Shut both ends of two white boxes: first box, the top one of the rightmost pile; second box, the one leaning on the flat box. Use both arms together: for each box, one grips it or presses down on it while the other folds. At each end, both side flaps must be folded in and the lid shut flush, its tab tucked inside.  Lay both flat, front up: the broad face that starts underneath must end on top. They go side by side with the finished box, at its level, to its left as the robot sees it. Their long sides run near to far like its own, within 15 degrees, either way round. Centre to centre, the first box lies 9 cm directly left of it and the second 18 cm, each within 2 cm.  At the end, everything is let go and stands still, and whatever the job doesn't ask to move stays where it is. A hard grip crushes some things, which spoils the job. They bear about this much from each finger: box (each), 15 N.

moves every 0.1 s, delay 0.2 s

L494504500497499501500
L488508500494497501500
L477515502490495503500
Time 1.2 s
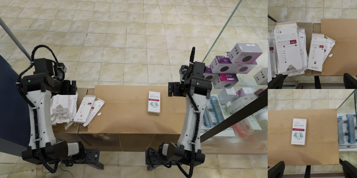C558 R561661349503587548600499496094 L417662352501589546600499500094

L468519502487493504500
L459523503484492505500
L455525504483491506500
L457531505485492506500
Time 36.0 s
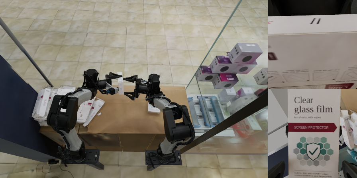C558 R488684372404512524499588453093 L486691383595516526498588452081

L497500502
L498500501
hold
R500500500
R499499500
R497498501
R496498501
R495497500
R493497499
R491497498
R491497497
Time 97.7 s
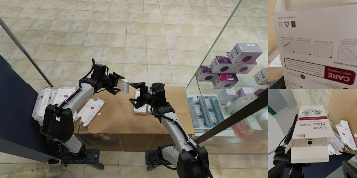C558 R499679359423534554498584445093 L486691380571559537529426561077

R493487519511498502500
R492487516510498502500
R492490514509498502500 L503499499
R494493508506498501500 L505498498
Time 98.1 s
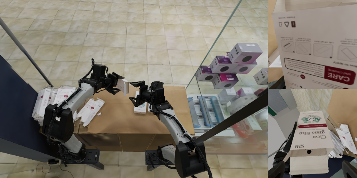C558 R498681363423532555498585447093 L485692381571560538528427562077

R495497503504498501500 L505498498
R496498500503498500500 L504498498
R497496500504499501500 L504498499
R498495501504499501500 L503498499
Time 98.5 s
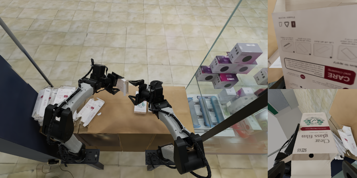C558 R496681365422531555497586449093 L485692381570560539528427562077

R498494501504499501500 L503498499
R499492502504499501500 L502499500
R499492502504499501500
R499492502504499501500
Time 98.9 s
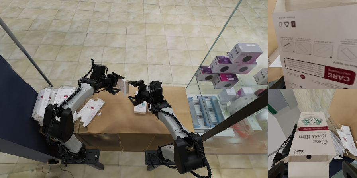C558 R496682365422531555498585448093 L486692380571559538528427562077

R499493502504499501500
R499494502503499500500
R499496501
R500498500
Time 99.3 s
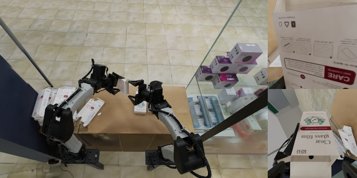C558 R496681365422529555497587450093 L486692380571559538528427562077

R500497500
R500497500
R500498500
R500497500
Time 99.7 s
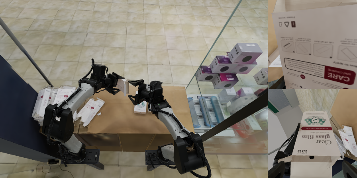C558 R496681365422529555498587451093 L486692380571559538528427562077

R500497500
R499498500
hold
hold
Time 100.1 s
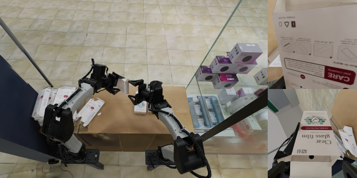C558 R496680365422529555498587452093 L486691380571559538528427562077

hold
hold
hold
hold
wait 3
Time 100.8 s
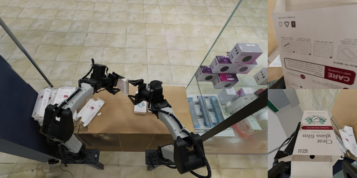C558 R496680365422529555498587451093 L486691380571559538528426562077

hold
R501502496497499499500
R502505491493498498500
R506504485489497496500
R509502480487496495500
R512495478485496494500
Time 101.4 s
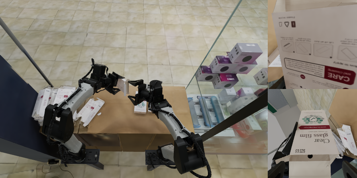C558 R496681364421532553500585448093 L486691380571559538528426562077

R515490477484496493500
R513486480485495492500
R512486482485495491500
R510491486483494491500
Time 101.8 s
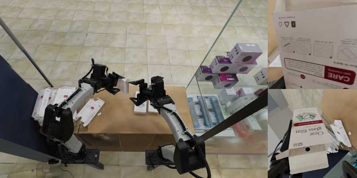C558 R498678361422543545506577437093 L486691380571559538528426562077

R508497489481495490500
R507501491480495490500
R506500491481495490500
R505500495484495491500
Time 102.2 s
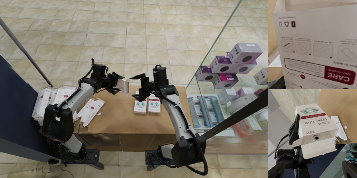C558 R500669361423552537514570430093 L486691380571559538528426562077

R503502498486496491500
R501506502488497493500
R499509505491498494500
R496512507494498495500
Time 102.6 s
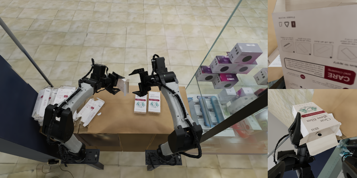C558 R499665364425561527522561424093 L486691380571559538528426562077

R495513508495499495500
R494515507497499496500
R492517505499500497500
R495520498498500497500
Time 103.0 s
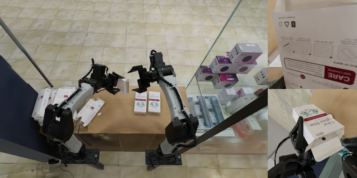C558 R498666368426563523524557422093 L486691380571559538528426562077

R498524495497501497500
R501523494496501497500
R501516495497502497500
R501508496
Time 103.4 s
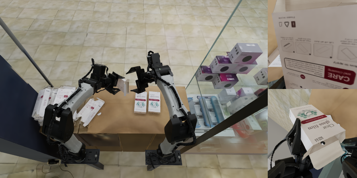C558 R496670368426564521526556421093 L486691380571559538528426562077

R501507496
R501507496
R501507495
R501505496
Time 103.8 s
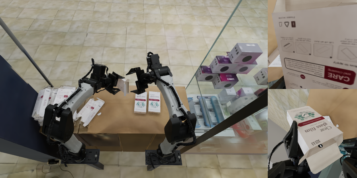C558 R496671368427565521527555421093 L486691380571559538528426562077

R502501497
R502497498
R501497499
hold
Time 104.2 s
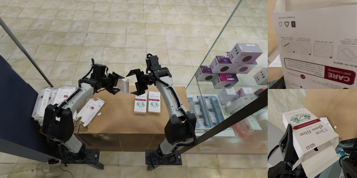C558 R496673367428566521527554420093 L486691380571559538528426562077

hold
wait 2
R500503500501500501500
R500506499502500502500
R500508496
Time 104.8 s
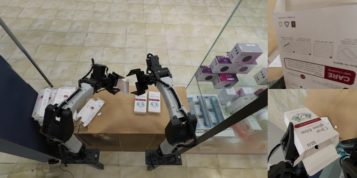C558 R496672367428566521526554420093 L486691380571559538528426562077

R500505494501500502500
R501501493
R502500492
R503499490
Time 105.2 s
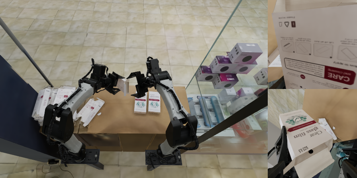C558 R497676365428566522526554420093 L486691380571559538528426562077

R504499490
R504499491
R504500492
R502502493
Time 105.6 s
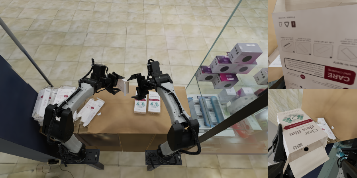C558 R498677362428566522526555420093 L486691380571559538528426562077

R502504494
R500506496
R499508498
R497508500
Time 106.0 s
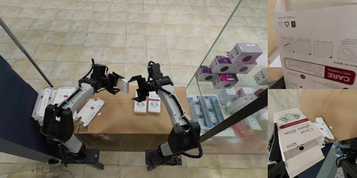C558 R498679360428566522526555420093 L486691380571559538528426561077

R496507502
R496506503
R494504504
R495504502
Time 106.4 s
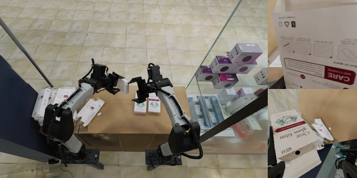C558 R498681360428566522525555420093 L486691380571559538528426561077

R496504501498499500500
R500502496
R503500492497499500500
R506496489
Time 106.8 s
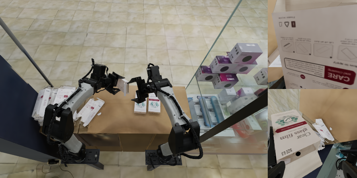C558 R497681360428565523525556421093 L486691380571559538528426561077

R510493486498499500500
R509493487
R507495490
R504499493
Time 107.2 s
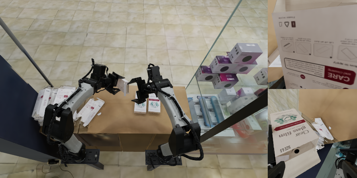C558 R498680359428565523525555421093 L486691380571559538528426562077

R503501495
R503500495
R503500495
R502500496
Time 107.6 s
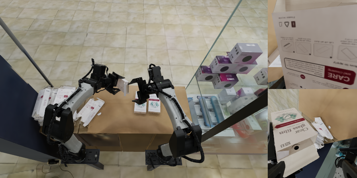C558 R499679358428565523525555420093 L486691380571559538528426562077

R501499497
R499498498
R499498500
R499498501
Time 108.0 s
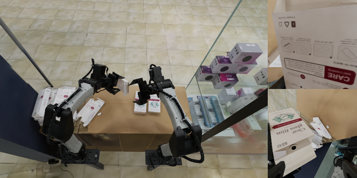C558 R500680357428566521526554420093 L486691380571559538528426562077

R499498501
R500498502
R500499502
R500499502
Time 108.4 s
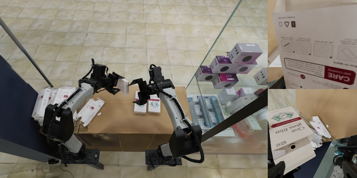C558 R500680356427565521526554420093 L486691380571559538528426562077

R500499502
R500499502
R500495506506501502500
R499491510511502504500
R499488511516503507500
R498489510518504509500
R498492509518505510500
R496493511517506511500
R496493512517506511500
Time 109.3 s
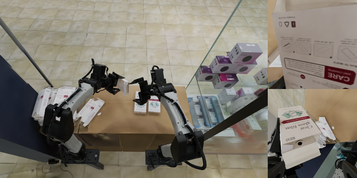C558 R500677357425559530522565427093 L486691380571559538528426562077

R496492512518506511500
R495490512519506512500
R495490511519506512500
R494490512519506512500
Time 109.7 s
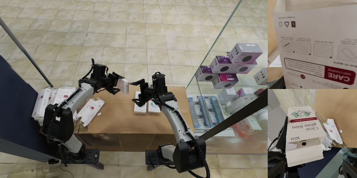C558 R499678359422546542512577438093 L486691380571559538528426562077

R495491513519507512500
R493495512516507510500
R492498511512506508500
R491498512508505505500
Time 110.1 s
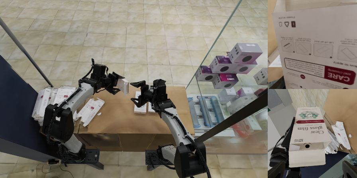C558 R499680360421535550504584447093 L486691380571559538528426562077

R492501514504504503500
R493503516501504502500
R493505516499504501500
R494499513501504501500
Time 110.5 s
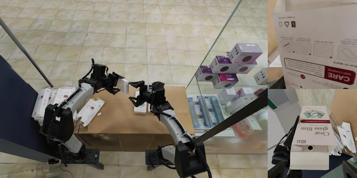C558 R497680362420529552500587451093 L486691380571559538528426562077

R495493511503503501500
R496490510504503502500
R497491510504503502500
R497494509504504501500
